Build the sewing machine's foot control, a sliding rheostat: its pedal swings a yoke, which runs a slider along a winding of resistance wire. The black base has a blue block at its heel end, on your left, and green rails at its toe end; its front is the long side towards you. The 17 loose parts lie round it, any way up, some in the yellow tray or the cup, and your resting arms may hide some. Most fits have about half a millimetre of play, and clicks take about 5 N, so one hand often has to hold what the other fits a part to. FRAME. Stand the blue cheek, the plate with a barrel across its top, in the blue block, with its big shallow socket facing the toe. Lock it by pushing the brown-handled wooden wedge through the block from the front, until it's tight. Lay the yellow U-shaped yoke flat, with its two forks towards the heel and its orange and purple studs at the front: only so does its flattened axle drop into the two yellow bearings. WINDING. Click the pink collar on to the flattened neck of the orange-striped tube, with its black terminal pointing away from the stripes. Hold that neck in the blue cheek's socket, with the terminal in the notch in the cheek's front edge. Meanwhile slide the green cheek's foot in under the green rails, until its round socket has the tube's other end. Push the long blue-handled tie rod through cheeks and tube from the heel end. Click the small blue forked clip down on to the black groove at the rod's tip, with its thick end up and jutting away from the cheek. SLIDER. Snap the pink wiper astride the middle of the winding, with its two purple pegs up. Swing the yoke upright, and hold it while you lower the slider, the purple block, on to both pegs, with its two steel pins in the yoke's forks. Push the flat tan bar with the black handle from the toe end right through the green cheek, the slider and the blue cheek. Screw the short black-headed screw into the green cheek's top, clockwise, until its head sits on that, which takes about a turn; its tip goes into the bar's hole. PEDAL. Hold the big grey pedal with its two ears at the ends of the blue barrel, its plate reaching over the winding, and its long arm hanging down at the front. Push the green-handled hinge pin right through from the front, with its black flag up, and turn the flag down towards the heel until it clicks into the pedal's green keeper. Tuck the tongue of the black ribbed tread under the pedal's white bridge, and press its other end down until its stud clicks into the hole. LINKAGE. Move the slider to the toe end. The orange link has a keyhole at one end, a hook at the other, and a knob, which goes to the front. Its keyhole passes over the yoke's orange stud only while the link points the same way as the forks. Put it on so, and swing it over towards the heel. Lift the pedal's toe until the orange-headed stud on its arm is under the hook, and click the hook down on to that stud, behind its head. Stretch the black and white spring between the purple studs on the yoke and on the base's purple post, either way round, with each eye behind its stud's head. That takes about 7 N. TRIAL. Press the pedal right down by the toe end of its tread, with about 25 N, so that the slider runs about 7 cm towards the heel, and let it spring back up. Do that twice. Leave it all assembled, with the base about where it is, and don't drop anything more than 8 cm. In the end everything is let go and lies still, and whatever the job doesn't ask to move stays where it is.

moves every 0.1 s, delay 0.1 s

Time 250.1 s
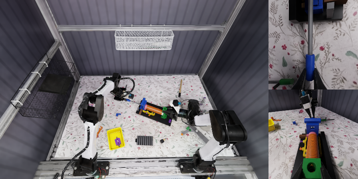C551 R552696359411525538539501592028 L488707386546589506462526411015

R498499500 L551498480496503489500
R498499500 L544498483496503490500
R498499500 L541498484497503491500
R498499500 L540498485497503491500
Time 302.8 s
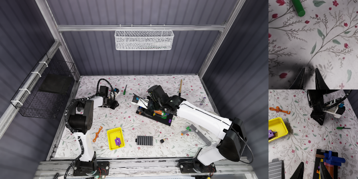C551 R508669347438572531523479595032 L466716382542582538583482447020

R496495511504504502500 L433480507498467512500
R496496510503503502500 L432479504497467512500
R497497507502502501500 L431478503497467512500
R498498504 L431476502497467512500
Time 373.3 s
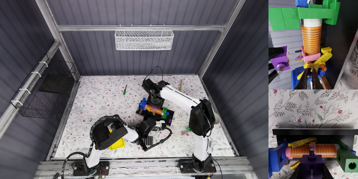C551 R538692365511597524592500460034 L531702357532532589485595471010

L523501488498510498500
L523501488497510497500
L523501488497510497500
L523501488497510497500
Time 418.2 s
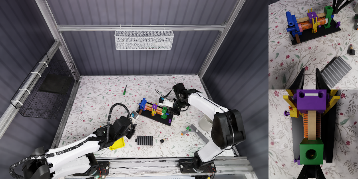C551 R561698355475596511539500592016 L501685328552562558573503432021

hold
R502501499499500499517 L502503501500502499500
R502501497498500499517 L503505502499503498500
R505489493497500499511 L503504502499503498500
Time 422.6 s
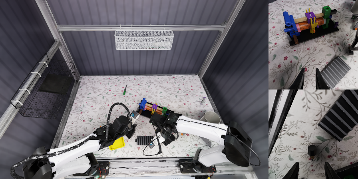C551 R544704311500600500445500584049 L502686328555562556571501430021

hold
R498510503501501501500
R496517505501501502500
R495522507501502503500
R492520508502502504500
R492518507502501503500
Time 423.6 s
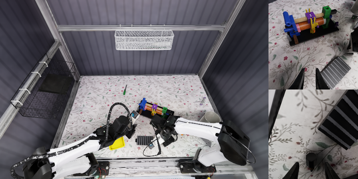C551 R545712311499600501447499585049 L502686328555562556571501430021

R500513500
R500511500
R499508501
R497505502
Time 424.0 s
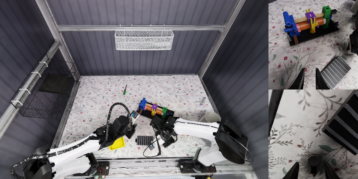C551 R545715311500600500447500584049 L502686328555562556571501430021

R497504503
R497504502
R498504502
R498504502
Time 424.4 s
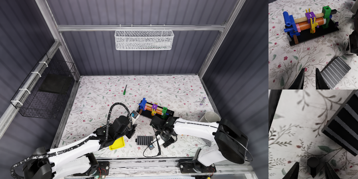C551 R545715311499600500447500584049 L502686328555562556571501430021

R498502501
hold
hold
hold
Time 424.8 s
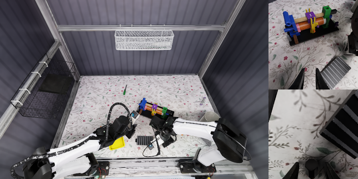C551 R545716311499600500447500585049 L502686328555562556571501430021

hold
R501500500500500499460
R501500500500500499460
R501500500500500499470
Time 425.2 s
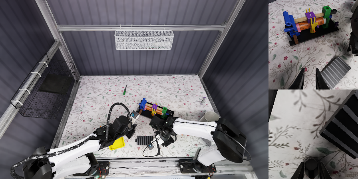C551 R545716312499600500447500585025 L502686328555562556571501430021

R501500500500500499481
R501500500500500499481
R501500500500500499481
R504482501502502498490
R507464502503504497490
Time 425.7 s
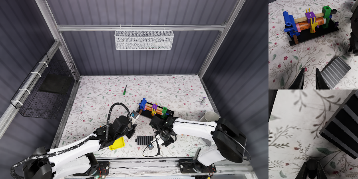C551 R545716311500600500447500585020 L502686328555562556571501430021

R504460511511508500490
R499462519518512505490
R500473521521514507490
R500479522523516508490
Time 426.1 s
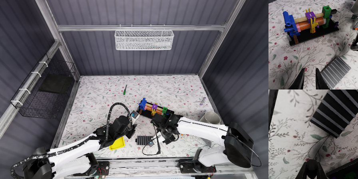C551 R545706314498600509453491588020 L502686328555562556571501430021

R501483524524517509490
R500483525525518510490
R499482527525519512490
R497481528526519514490
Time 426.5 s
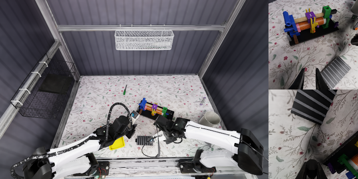C551 R547702318495596528466472590020 L502686328555562556571501430021

R497480527526519515490
R497478527526520516490
R496477528526520518490
R497476528525521519490
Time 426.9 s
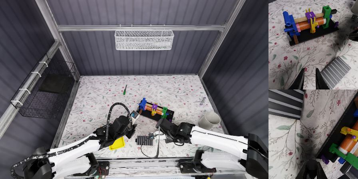C551 R548699324492587548484452586020 L502686328555562556571501430021

R497475528525520520490
R496473528525520521490
R496472527525520523490
R496471526525521524490
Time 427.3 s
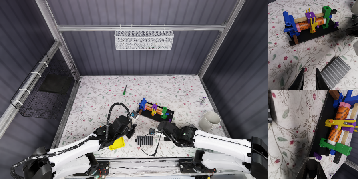C551 R549697329491576565504436576020 L502686328555562556571501430021

R497470526525521525490
R497468525525521526490
R498468525525520527490
R498466524525520528490
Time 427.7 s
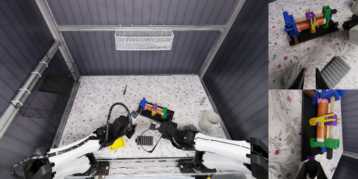C551 R549694334493562578526425561020 L502686328555562556571501430021

R499466524524520528490
R499465523524521529490
R500467522523520529490
R502468521523520530490
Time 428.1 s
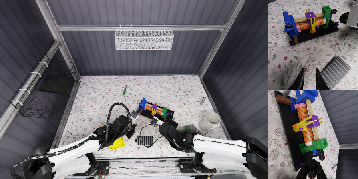C551 R550690339496546589548423542020 L502686328555562556571501430021

R504468520523520531490
R504467520523520532490
R505466519523520532490
R507466518522520533490
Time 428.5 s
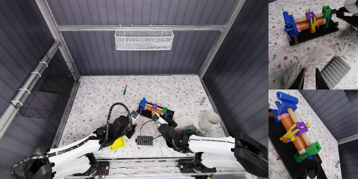C551 R549687344502532595566429523020 L502686328555562556571501430021

R508466517522520533490
R509468515522519533490
R510470514521519532490
R511470513521518533490
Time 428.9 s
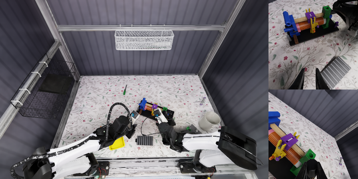C551 R550684349511519598581442502020 L502686328555562556571501430021

R512470513521518533490
R511469513521518534490
R509469513521517534490
R508467513521517535490
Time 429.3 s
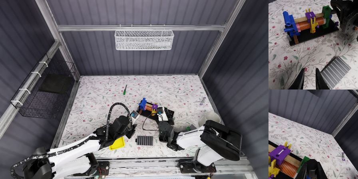C551 R552682353523508597591462482020 L502686328555562556571501430021

R508470512521516535490
R509473512520516534490
R508483508516512527490
R507490504512509520490
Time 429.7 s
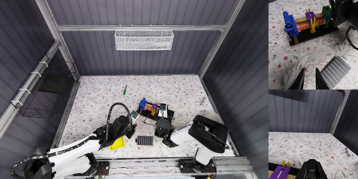C551 R552678357533502594593484468020 L502686328555562556571501430021

R506495500509506514490
R505496500507504512490
R504496501506504510490
R504496501506503509490
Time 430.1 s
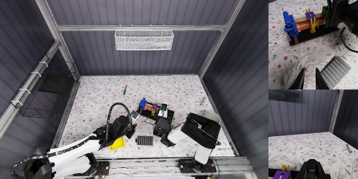C551 R553680358536501593593491464020 L502686328555562556571501430021

R503499501505503508490
R503498501505503508490
R503494501505503509490
R503491501506503509490
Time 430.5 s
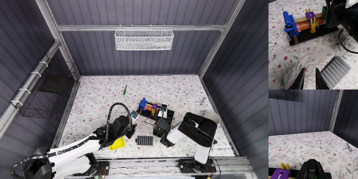C551 R553682358537501593593491463020 L502686328555562556571501430021

R503491501506503508490
R503491500505503508490
R503491500505503507490
R503492500504502506490
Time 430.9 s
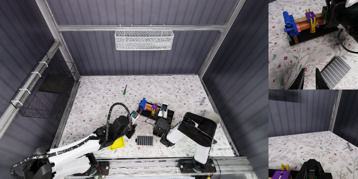C551 R553682358538501593592495462020 L502686328555562556571501430021

R502495500503502504490
R501497500502501503490
hold
hold
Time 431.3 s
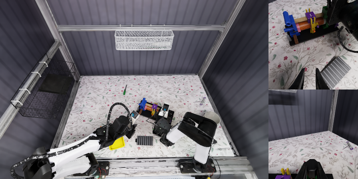C551 R554680358540500592592500460020 L502686328555562556571501430021

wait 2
R500503499
R499506499
R499509499499500500490
R499511499
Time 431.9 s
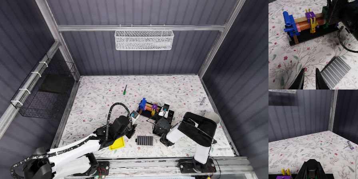C551 R554680358540500592592502460020 L502686328555562556571501430021

R499511499
R500510498498500499490
R500507498
R500506499
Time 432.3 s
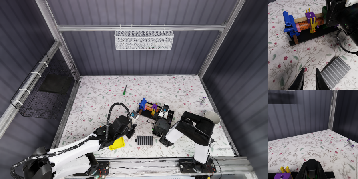C551 R554683358540500592592502460020 L502686328555562556571501430021

R500505499498500498490
R500505499498499497490
R500506499498499498490
R500507499
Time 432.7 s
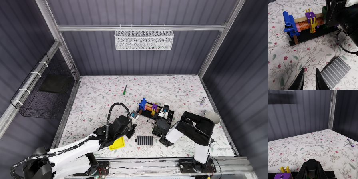C551 R554683358540501591591504460020 L502686328555562556571501430021

R500509499
R501509499
R501511499498500497490
R501511498498500497490
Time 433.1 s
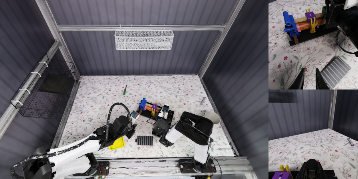C551 R554684358541501591591502459020 L502686328555562556571501430021

R501508498
R502505499
R501501499
hold
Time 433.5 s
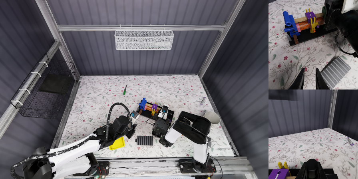C551 R554686358541502591591500459020 L502686328555562556571501430021

hold
hold
hold
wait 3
R500501500500500499519
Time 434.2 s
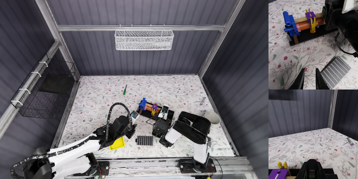C551 R554686358541502591591500459020 L502686328555562556571501430021

R500500500500500499519
R500501500500500499517
hold
hold
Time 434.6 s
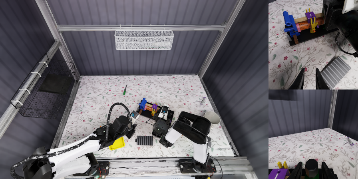C551 R554687358541502591591500459038 L502686328555562556571501430021

hold
R497503487497499495500
R493506474494498491500
R493506468490493486500
R496503471488491484500
R503498474487490483500
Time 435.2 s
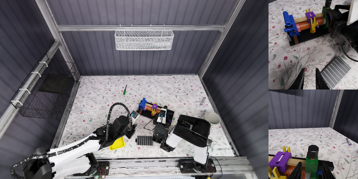C551 R552689351535504594593487466038 L502686328555562556571501430021

R503500475485489481500
R503505473483488477500
R504507472482487475500
R506508475481488473500
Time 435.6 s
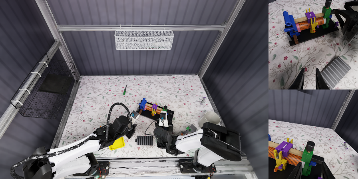C551 R552685343524511596594472480038 L502686328555562556571501430021

R506505478481489473500
R505501484481491474500
R505498487482491475500
R508497491482492476500
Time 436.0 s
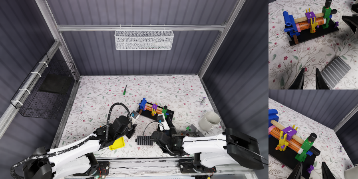C551 R552685337517523596586448497038 L502686328555562556571501430021

R509496493482492477500
R508494497482492477500
R507492499482492477500
R508491502482492477500
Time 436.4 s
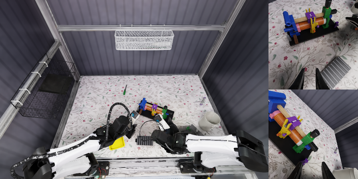C551 R553684336515535592572432514038 L502686328555562556571501430021

R508490503482491478500
R509489505482491478500
R508488506482490479500
R507488507482488480500
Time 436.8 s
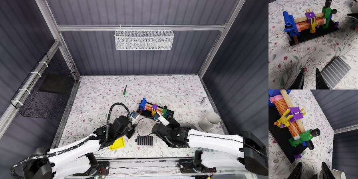C551 R555683338518548586556423531038 L502686328555562556571501430021

R507488507481486481500
R507488508481484482500
R506487508481483483500
R506486508482481485500
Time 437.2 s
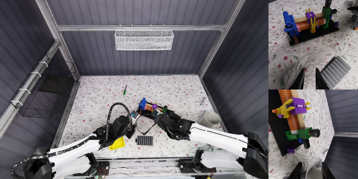C551 R557680342520559578537422550038 L502686328555562556571501430021

R505486508483479486500
R505487508483477487500
R503486507484476488500
R502487507484475489500
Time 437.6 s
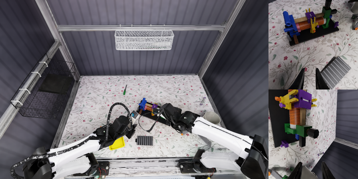C551 R560678346517569570517428567038 L502686328555562556571501430021

R501489506483475490500
R500493505482476491500
R499496504480477492500
R497498502479478493500
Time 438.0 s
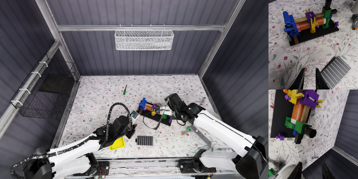C551 R562675351510579561497439579038 L502686328555562556571501430021

R496500501478479494500
R494503498476481496500
R493505496475483497500
R490508494473486498500
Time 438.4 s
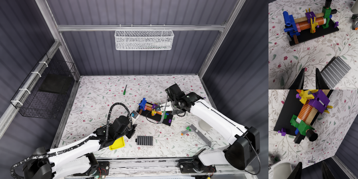C551 R561676355507589546479457588038 L502686328555562556571501430021

R489509491472488499500
R488510490471489501500
R490509488471491502500
R494504486478494502500
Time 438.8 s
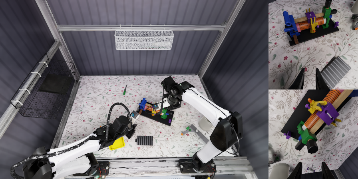C551 R556680358504597524469479593038 L502686328555562556571501430021

R496501486482496502500
R497499487486497501500
R497498492489498501500
R498499494490499501500
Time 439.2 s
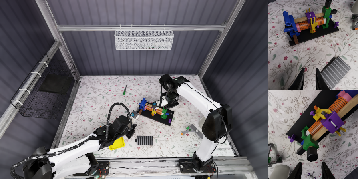C551 R554683359503599510465491593038 L502686328555562556571501430021

R499499494490499501500
R498498496491499501500
R499498495491499501500
R500497492493499501500
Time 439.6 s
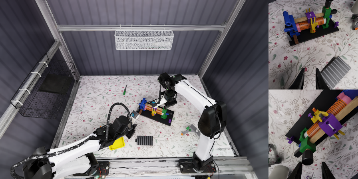C551 R553684361502600505465496593038 L502686328555562556571501430021

R501496490494500501500
R502494489495500501500
R502494490495500501500
R502494490495500501500
R502494490495500501500
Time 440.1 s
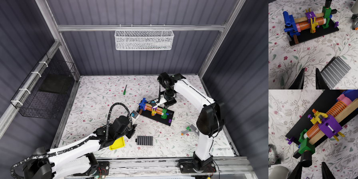C551 R552684361502600503464498593038 L502686328555562556571501430021

R502495492496500500500
R501497493497500500500
R501499496
R500500498
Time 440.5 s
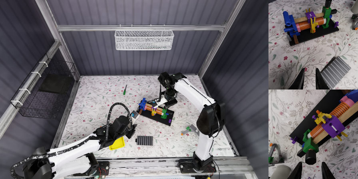C551 R553683359501600500464501593038 L502686328555562556571501430021

hold
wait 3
R499504503
R499507504502500501500
R499509504
